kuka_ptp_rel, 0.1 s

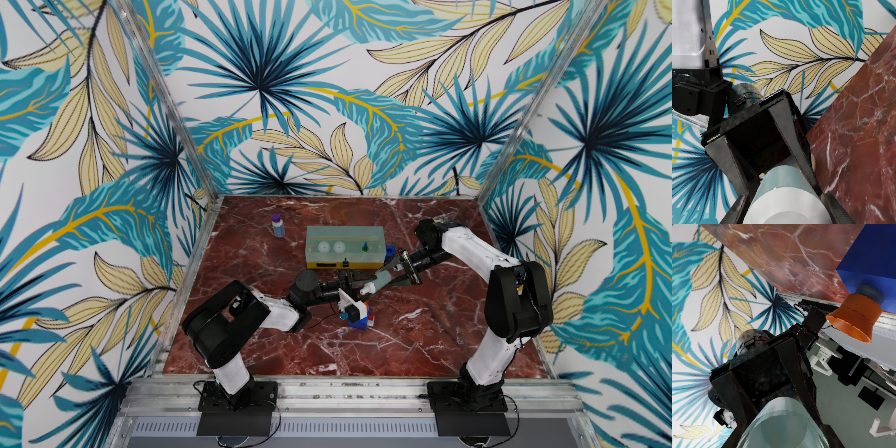R joints 13 103 76 -73 -69 43, 260 -83 186, -29 89 -35, -72 -44 -53, 40. L joints -42 98 31 71 39 59, 237 -53 193, 16 -99 5, -47 -12 -87, 40. Camera -106 55 889, 62 -1 -78, 0 -100 1

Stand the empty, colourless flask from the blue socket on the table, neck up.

R: GRIP(35.9)
L: GRIP(32.2)
